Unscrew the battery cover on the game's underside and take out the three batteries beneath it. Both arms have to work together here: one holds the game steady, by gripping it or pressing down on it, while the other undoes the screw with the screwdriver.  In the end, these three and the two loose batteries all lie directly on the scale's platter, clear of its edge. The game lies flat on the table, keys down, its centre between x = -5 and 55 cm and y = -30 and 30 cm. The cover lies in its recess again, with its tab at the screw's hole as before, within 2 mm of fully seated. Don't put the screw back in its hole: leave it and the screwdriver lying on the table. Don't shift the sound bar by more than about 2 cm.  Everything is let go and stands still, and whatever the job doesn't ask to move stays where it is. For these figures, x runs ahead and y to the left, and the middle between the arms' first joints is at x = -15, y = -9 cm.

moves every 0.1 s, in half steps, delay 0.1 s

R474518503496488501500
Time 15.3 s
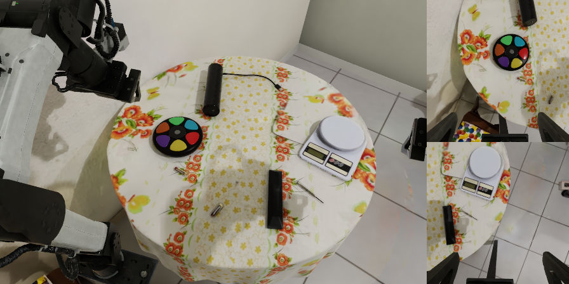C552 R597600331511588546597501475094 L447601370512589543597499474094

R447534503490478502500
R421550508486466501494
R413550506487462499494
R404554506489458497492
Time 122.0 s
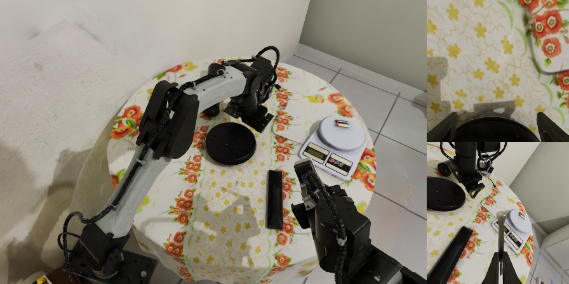C552 R552629335507529595587451509005 L528666408520595523578499437092

L492538517503492497500
L482540502500492500500
L475538492499494502500
L480514493504496499500
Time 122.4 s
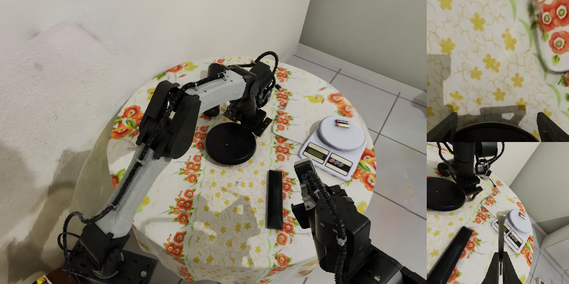C552 R552629335507529595587451509005 L526672407518596521578500437092

L488496486501504498500
L495496479500512500500
L499504471495520503500
L501506463493526506500
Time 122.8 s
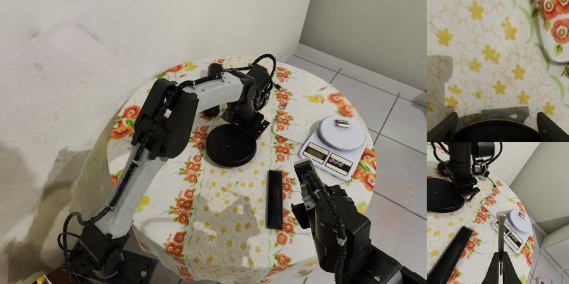C552 R552629335507529595587451509005 L525671405519596522576500435092

L496506453492532510500
L495508441491536513500
L493508432489540515500
L492508428487542516500
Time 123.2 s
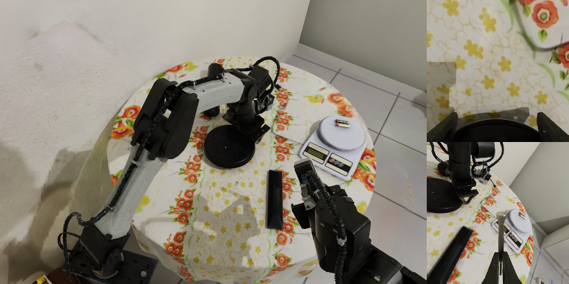C552 R552629335507529595587451509005 L526671401519597517566500425092

L488508427487542516500
L486508427488542517500
L481506426488542517500
L479506427488542517500
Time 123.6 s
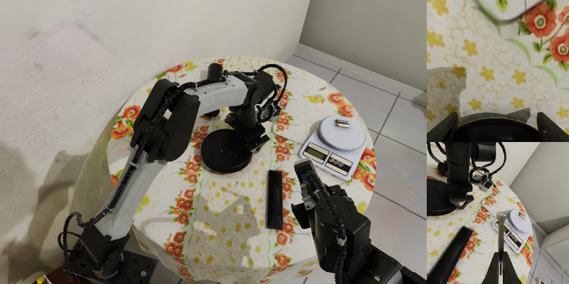C552 R552629335507529595587451509005 L526671393516598511549501413092

L476506428488540517500
L472506429488540519500
L468506430490540519500
L466506430493540520500
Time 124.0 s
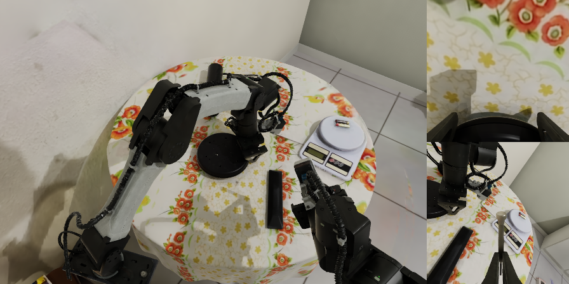C552 R552629335507529595587451509005 L524671384510599504529501404092

L462508433493540520500
L460508440495538520500
L458508447496536517500
L457506451498534515500
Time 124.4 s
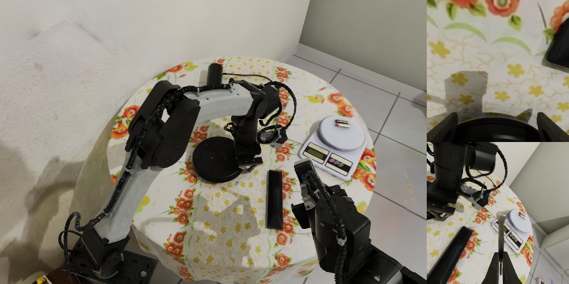C552 R552629335507529595587451509005 L522671377506600501512500401092

L458506455499532513500
L461508460501530510500
L471508474502522508500
L480508486503514505500
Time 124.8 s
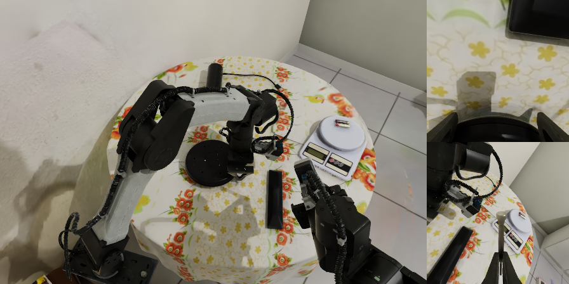C552 R552629335507529595587451509005 L517671370502600498496498400092

L489508497503506503500
L489506497
L499504496
L509502496
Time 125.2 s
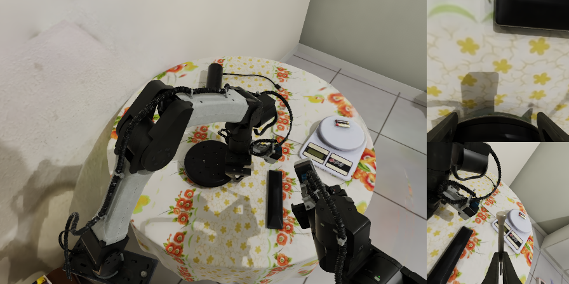C552 R552629335507529595587451509005 L517671369502600498492499400092

L516492496
L518482498
L513464501
L504456501501496506500
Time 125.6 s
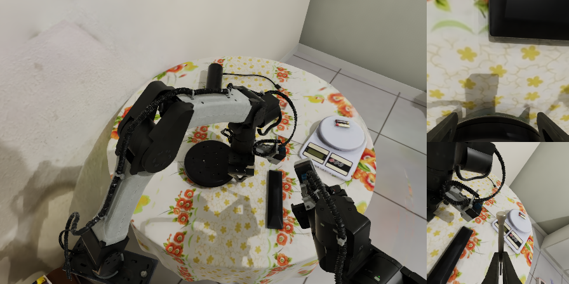C552 R552629335507529595587451509005 L519669369503600499490500401092

L498450499500496506500
L495442497500496506500
L493460496500496506500
L493476496500496506500
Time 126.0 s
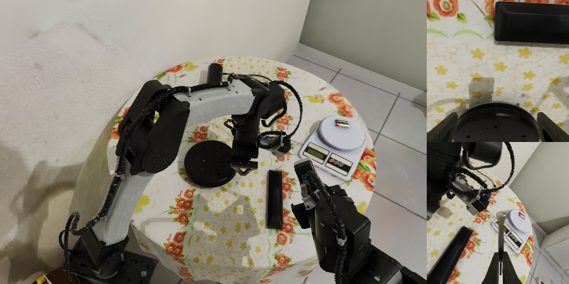C552 R552629335507529595587451509005 L521661369503600500490500401092

L493490496500496506500
L496490499
L500492502
L500492502
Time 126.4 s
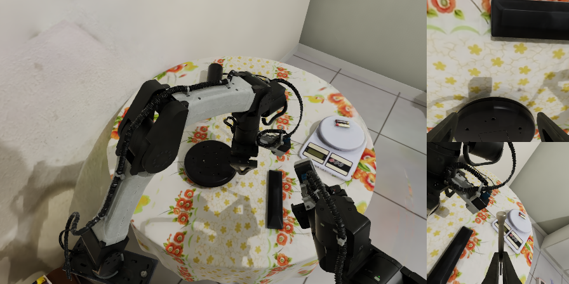C552 R552629335507529595587451509005 L520660368501600498490498401092

L500494502
hold
hold
hold
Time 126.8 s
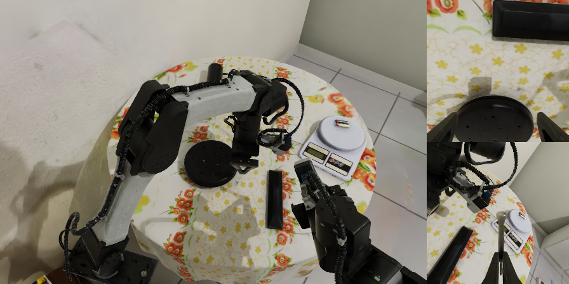C552 R552629335507529595587451509005 L520659368500600499491499400092

hold
hold
L500482500500496498500
L500462498497494497500
R500500500498500499496 L499458496494482493495
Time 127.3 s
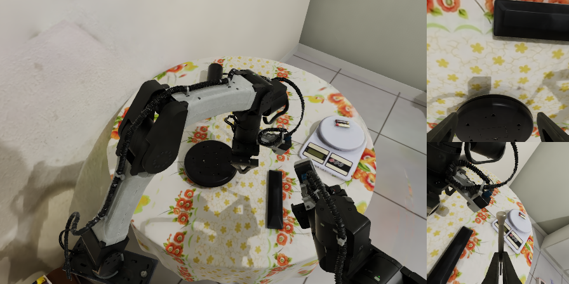C552 R552629335507529595587451509005 L520658369500600499492499400092

L494464491490472492495
R500500500 L492476484483460488492
L495476481480452485494
L497470480474442480490
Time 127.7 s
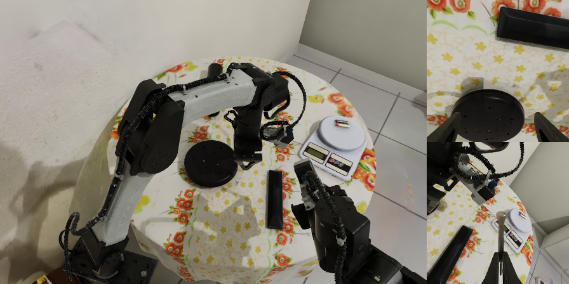C552 R552629335507530595586450509005 L520654368502600497504497400084

R500496500 L497470478470434479492
R500496500 L497472474462426479488
R500494500 L498476469457420478492
R476504510493494498496 L500476467451418477487
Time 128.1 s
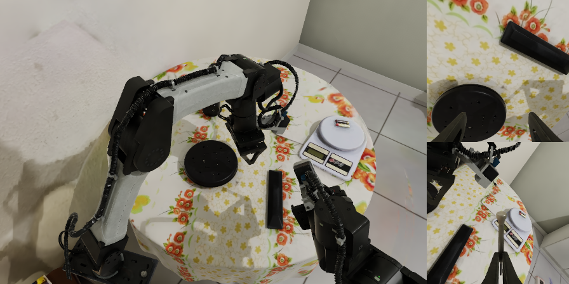C552 R552630335507530595586450509005 L521649366514598489533485407071

R453514520486488493496 L502474467449416478491
R423528532475480490496 L508468473447416476486
R404536535470474489496 L511464477447416476491
R391526542474476494496 L512462481447420476487
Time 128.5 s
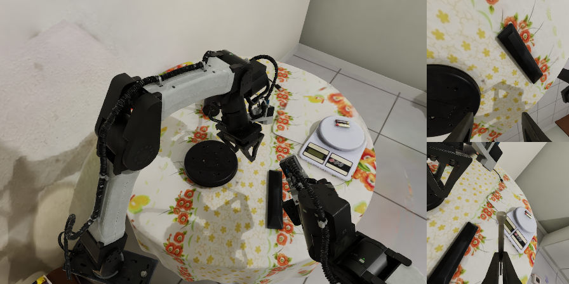C552 R544634340505542591581445521005 L519645362529592475568462438052

R388518547477480500496 L512464483447424478491
R398524536482484501496 L511462485447428478486
R408542521483486496496 L510464489446432481491
R441540503487490497496 L508462490446434481487
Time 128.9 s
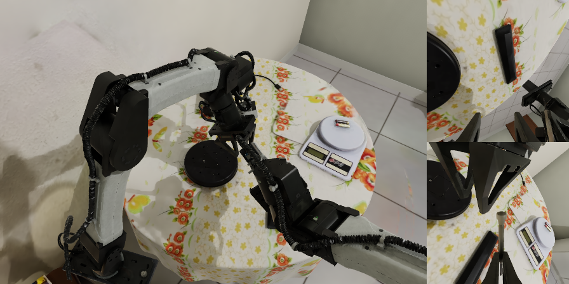C552 R529639347499553585575444536005 L518641359544584467582448477035

R466524496492494500496 L508462490446436481491
R487502497498500507496 L505462488444440481490
R489496499500500506496 L504462491444444481494
R491500496500500506496 L494474491455456487500
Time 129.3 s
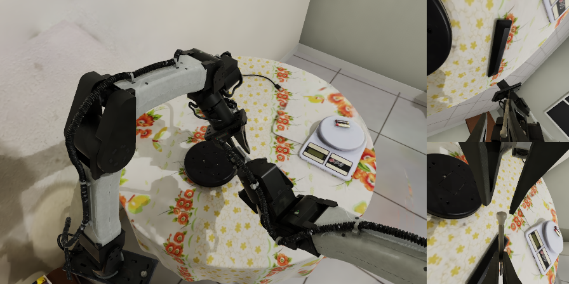C552 R526642347498556583573444539005 L517637357555575463582445511023

R493500496 L481484488466468490500
R493500496 L481470480479478489500
R493500498 L483450473484482487500
R495500497 L491454482490488486500
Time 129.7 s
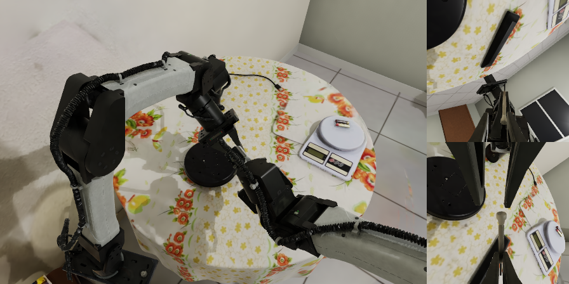C552 R525642347497556583574445539005 L514635355562569462579448533022

L497470486493492487500
L498492492490496492500
L497502495490496494500
L497502495492498492500
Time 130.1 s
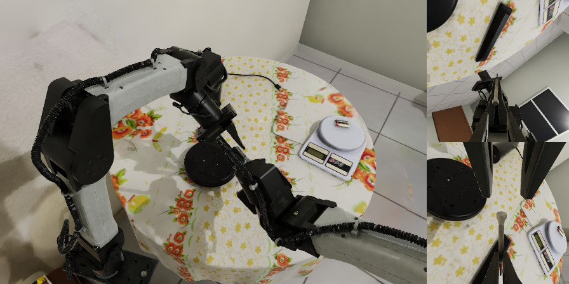C552 R525642347496556583574446540005 L514630353565567464576446536022

L497502495492498492500
L500500498494498493500
L502494501499500494500
L503494503
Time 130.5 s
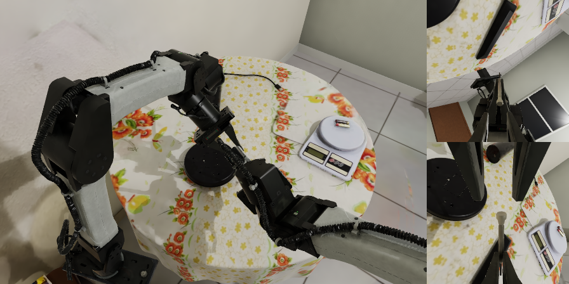C552 R525642347496556583574446540005 L513630352566565462575447539022

L503496503
L501498504
hold
hold
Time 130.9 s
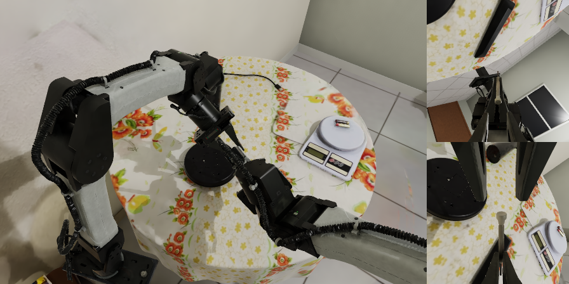C552 R525642347496556583574446540005 L513630352567564462574446540022

hold
L512510497
L521520493
L528530487
L531530484
L529524484
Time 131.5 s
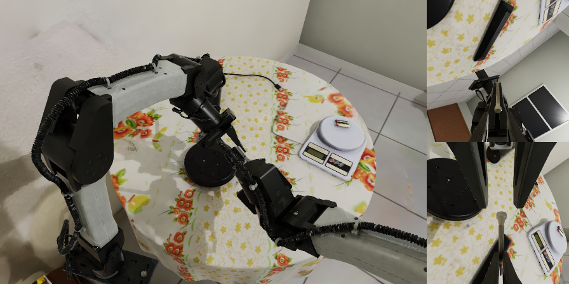C552 R524642347496556583574446540005 L516633352567563462574445539022

L526520489
L522520490
L520520489
L517518487
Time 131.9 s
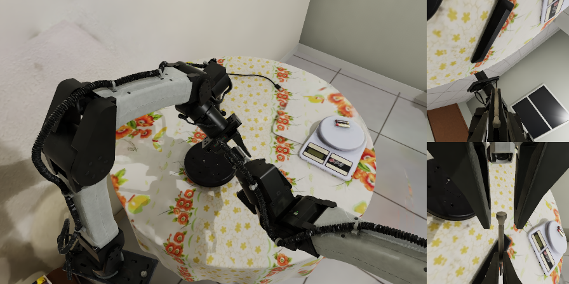C552 R524642347496556583574446540005 L519635351568563463573444539022

L515520488
L518520489
L515520488
L512516491
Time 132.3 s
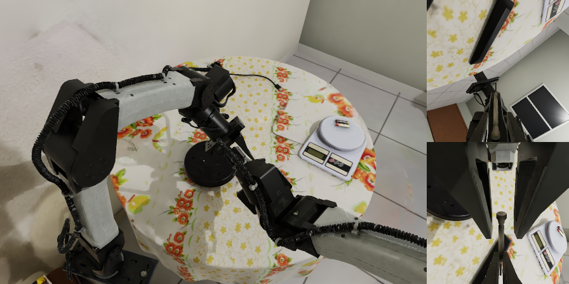C552 R524642347496556583574446540005 L520636350568563463573444539022

L508514492
L505512495
L504514493
L504514493
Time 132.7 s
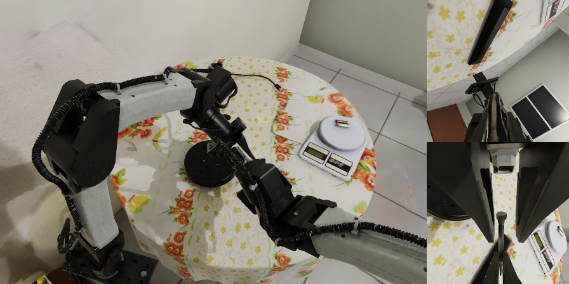C552 R524642347496556583574446540005 L521637350569563463573444539022

L502512493
L501510498501498504478
L498508500500498502478
L499506502500498502493
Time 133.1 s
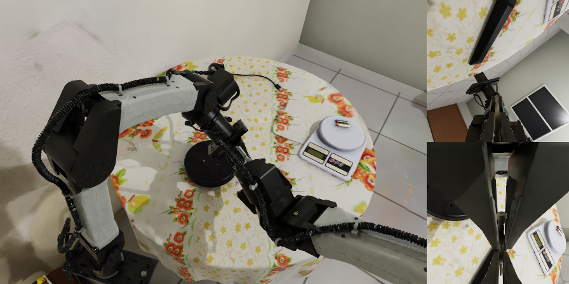C552 R525642347497556583574446539005 L521638349567563462574445539006

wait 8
L500500502
hold
hold
hold
R498496500 L502500501
R498496500
R496496501
R496496501 L502500500502502500496
R498496500 L495502505515510500496
R498496500 L488502511525518502496
R498496500502498501520 L482504517538526503496
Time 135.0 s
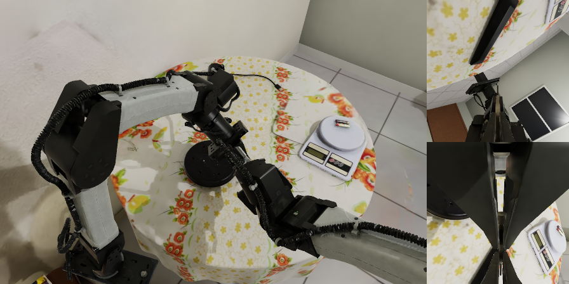C552 R525642346497556583574446540005 L521638349567564462574445540004

R498496500502500501520 L474504521549532504496
R500482477500500500515 L469504524553538507496
R505470453 L469494518549544506496
R495452454506486484500 L467488515549552506496
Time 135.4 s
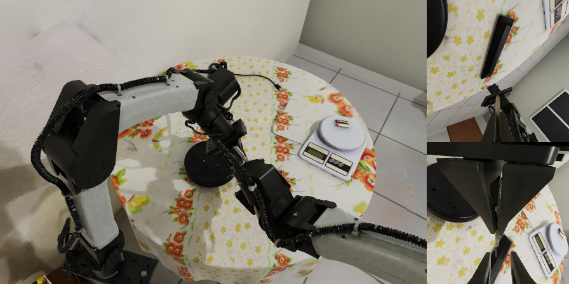C552 R522640345493555583574447541023 L519641353560574471580442517004

R490448468513476468500 L461490510548556509496
R487470507516472449494 L456494507545562513496
R482492535519468435494 L454494507544566518496
R478516561519468429490 L454494507542570518496
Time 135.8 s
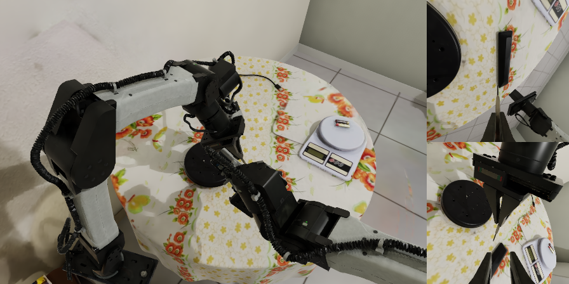C552 R516631342484549586562437547019 L515640357551584481583446482004

R472530575520468425493 L452500508538572521496
R470536584520468425492 L452508506534574527496
R466536585523466426495 L452510506530576529496
R465546581518470440492 L454510505526578530496
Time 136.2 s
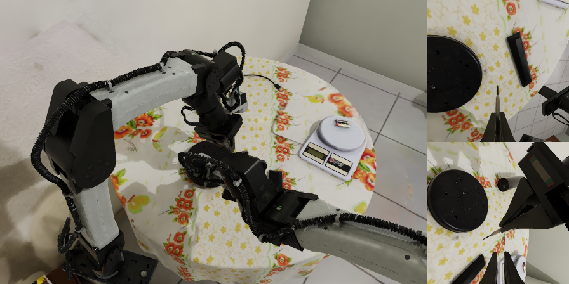C552 R511635351486547587527417549006 L509639362538592491576463447004

R468556578512478451495 L453512504523580533496
R470566576509488469500 L455510501519580534496
R472572575506496482500 L455510501516580537496
R479578563501500489500 L454510499511580536496
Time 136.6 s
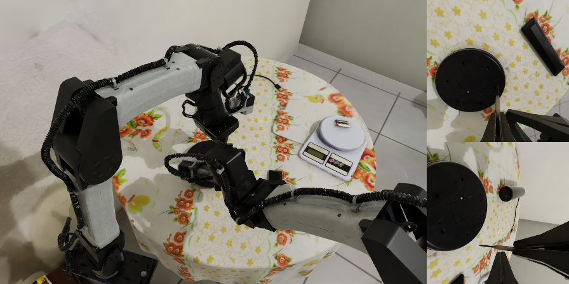C552 R503645364487545588500411546000 L504639367520598499555488417004

R489580552498502492500 L454510499507578537496
R505580528494504491500 L444510508502566532496
R519580512491504488500 L434510515497554530496
R523562502491506490500 L439524511491538521496
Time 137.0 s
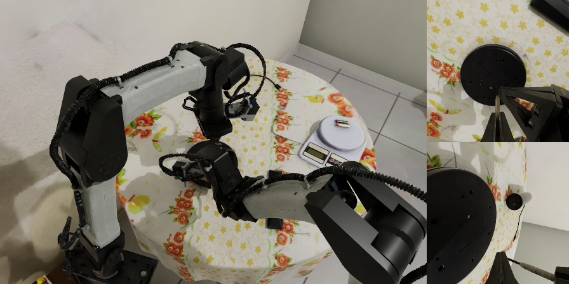C552 R500654369487547587497412547000 L499640370508600505532503405004

R525546502494506493500 L447538509487524516496
R523536502494506493500 L464548497484516510496
R523534502495506495500 L480556486484512508496
R525536500494506493500 L490544486485510506496
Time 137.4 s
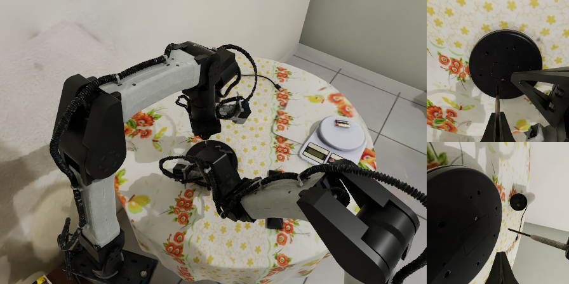C552 R499657369488547587496412547000 L493643373503600506522506403004

R525536500494506493500 L493530487486508503496
R523534500494504493500 L493522487486508503496
R520526497495504495500 L492520484484508504496
R513516495 L491520482483506504496
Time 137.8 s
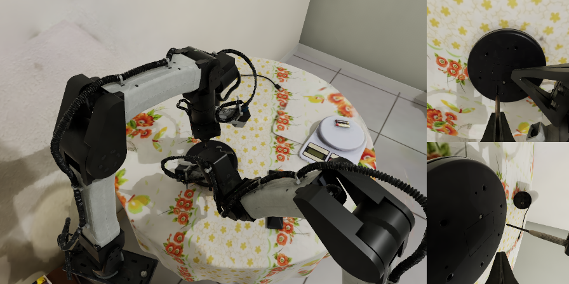C552 R501659370489549587495413549000 L493645374502600507521506402004

R509512494 L491520482483506504496
R507510494 L489516482484504504496
R505506495 L489508482486504503496
R503504497 L494502483490502501496
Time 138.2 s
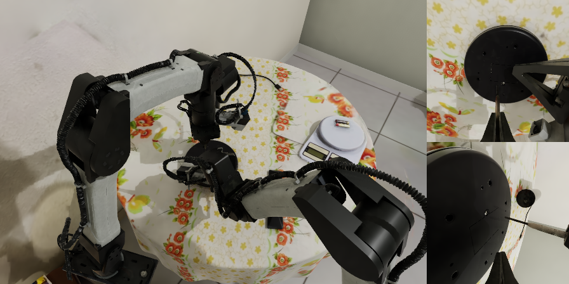C552 R502661370490550586495413550000 L492647373500600504519504402004

L499500486492502500496
L502500491
hold
hold
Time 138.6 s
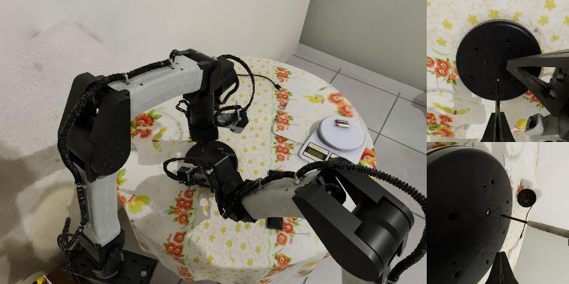C552 R502661370491550586494413550000 L492648371500600499518499402004

L503496503
L503496505
L501496506
L501496506
L503496503
L501496504
hold
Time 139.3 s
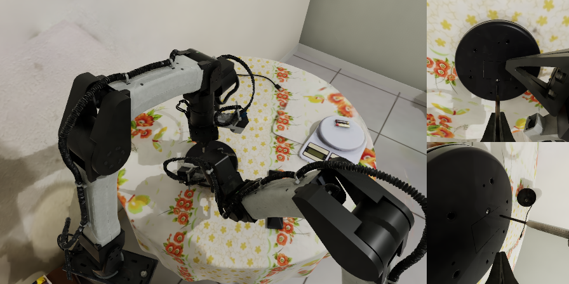C552 R503661370491550586495413550000 L492647371500600499518499402004

hold
R500510498 L499500502
R500520498
R501524498
R500522500 L499506502
R497512503 L499510502
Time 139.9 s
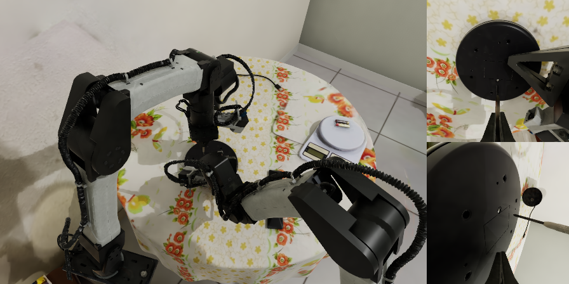C552 R504665369492552585493415552000 L492647371500600499518500402004

R493504506505500505500 L499510502
R493506506505500505500 L500514502
R495512505 L500518500
R497514503 L500520500
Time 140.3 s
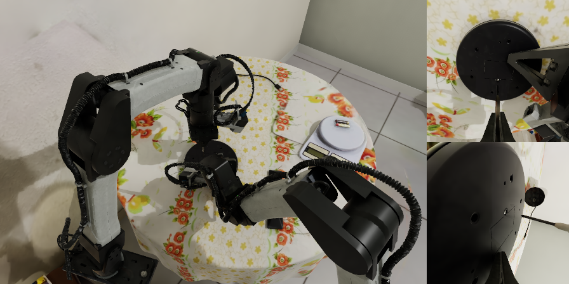C552 R503666369492550586495414550000 L492647372500600500518500402004

R498514500 L500520500
R500514498 L500518500
R500514498 L500516500
R499514496 L500516498
